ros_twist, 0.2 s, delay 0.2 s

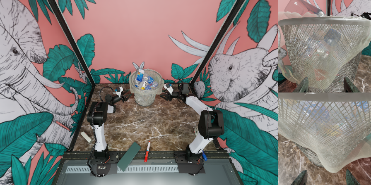R 453 -149 191, 45 78 -43, 86 -51 -3, 56. L 465 141 195, 44 -88 17, -90 -44 1, 51. Camera -101 61 890, 63 -1 -78, -1 -100 0

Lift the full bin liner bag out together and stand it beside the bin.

right_twist: {linear: {x: 0.010, y: 0.018, z: 0.000}, angular: {x: 0.02, y: -0.04, z: 0.04}}
right_gripper: {position: 0.038}
left_twist: {linear: {x: 0.008, y: -0.019, z: 0.001}, angular: {x: 0.01, y: 0.00, z: 0.01}}
left_gripper: {position: 0.038}
